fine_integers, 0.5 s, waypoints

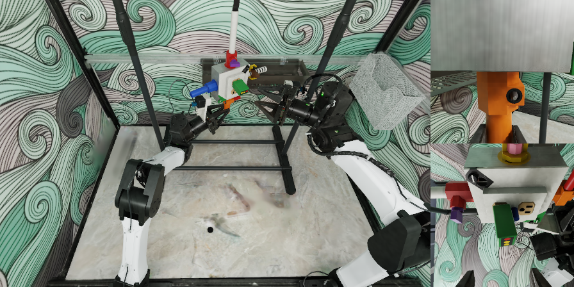R 445 -69 445, 50 87 1, 0 2 -100, 46. L 541 28 313, 47 -85 26, -88 -48 1, 21. Camera -52 74 844, 63 -1 -78, -1 -100 1
44519,-6856,44518,-15139,4162,-4046,4566,54115,2811,31271,13275,-7769,17212,2111

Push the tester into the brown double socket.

44723,-5498,44357,-15053,4019,-4024,461,54116,2811,31271,13277,-7784,17187,0
